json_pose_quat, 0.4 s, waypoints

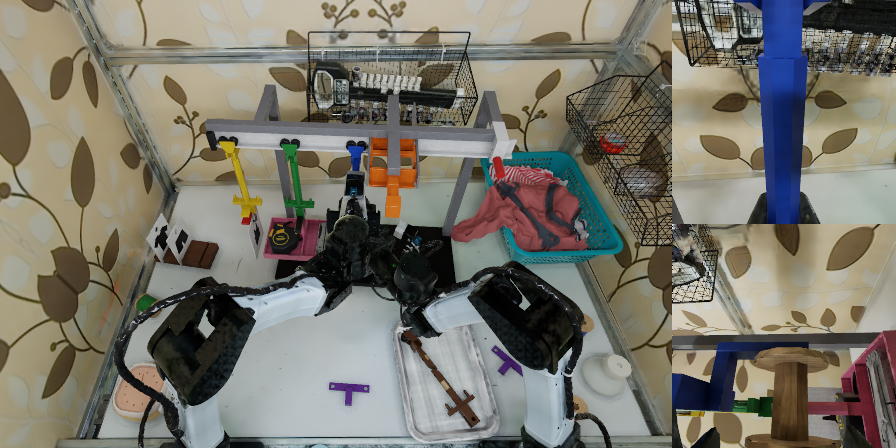R 422 21 188, 82 56 10, 4 12 -99, 68. L 451 21 280, 100 -8 0, -8 -100 0, 14. Camera -115 49 881, 62 2 -78, 0 -100 -2
{"right": {"position": [0.422, 0.021, 0.188], "rotation": [0.670, -0.581, 0.332, -0.321], "gripper": 0.068}, "left": {"position": [0.451, 0.021, 0.280], "rotation": [0.029, 0.707, -0.029, 0.706], "gripper": 0.014}}

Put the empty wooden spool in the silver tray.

{"right": {"position": [0.423, 0.021, 0.183], "rotation": [0.665, -0.586, 0.338, -0.317]}, "left": {"gripper": 0.000}}
